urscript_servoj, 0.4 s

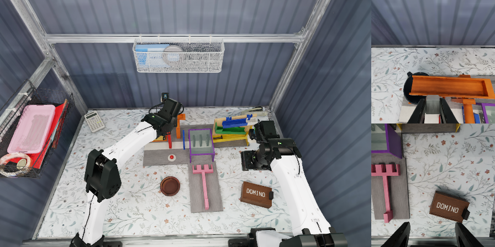R joints 2 73 73 -73 1 1, 255 -299 217, 31 1 -95, 0 -100 0, 56. L joints -36 127 117 -38 -34 -23, 515 46 207, 78 12 -62, 7 -99 -10, 16. Camera -113 -45 925, 63 0 -78, -2 -100 -1
servoj([0.0315, 1.2667, 1.2815, -1.2813, 0.0232, 0.0195]) # right
rq_move(95) # right
servoj([-0.6332, 2.2097, 2.0396, -0.6684, -0.5870, -0.4018]) # left
rq_move(208) # left

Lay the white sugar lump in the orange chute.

rq_move(91) # right
servoj([-0.6075, 2.2270, 2.0711, -0.5929, -0.5429, -0.3442]) # left
rq_move(219) # left
